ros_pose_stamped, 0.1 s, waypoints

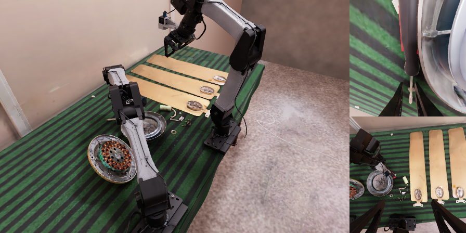R 276 -275 315, 48 1 -88, 0 -100 -1, 95. L 436 -82 22, 7 -9 -99, -63 76 -12, 25. Camera -240 488 700, 43 -65 -63, -83 -56 0
right_pose: {position: {x: 0.2761, y: -0.2752, z: 0.3152}, orientation: {x: -0.969, y: 0.001, z: -0.248, w: 0.003}}
right_gripper: {position: 0.0946}
left_pose: {position: {x: 0.4361, y: -0.0822, z: 0.0217}, orientation: {x: -0.339, y: 0.939, z: -0.055, w: 0.019}}
left_gripper: {position: 0.0250}

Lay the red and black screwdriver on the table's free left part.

left_pose: {position: {x: 0.4337, y: -0.0800, z: 0.0200}, orientation: {x: -0.340, y: 0.939, z: -0.051, w: 0.015}}
left_gripper: {position: 0.0242}
